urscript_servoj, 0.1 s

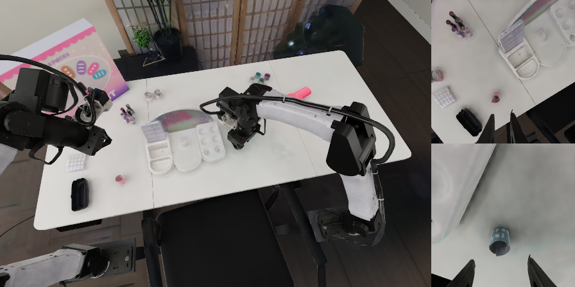R joints 42 131 110 -70 0 4, 324 -102 57, 0 0 -100, 63 -78 0, 56. L joints -16 83 88 -75 6 14, 294 300 244, 30 -19 -93, -51 -86 1, 15. Camera 14 39 724, 43 -6 -90, -14 -99 0
servoj([0.7396, 2.2812, 1.9170, -1.2197, 0.0087, 0.0650]) # right
rq_move(100) # right
servoj([-0.2850, 1.4483, 1.5309, -1.3082, 0.1002, 0.2390]) # left
rq_move(212) # left

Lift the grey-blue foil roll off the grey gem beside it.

servoj([0.7455, 2.2977, 1.9408, -1.2294, 0.0089, 0.0589]) # right
rq_move(103) # right
servoj([-0.0523, 1.3340, 1.5272, -1.3623, 0.0816, 0.2048]) # left
rq_move(213) # left
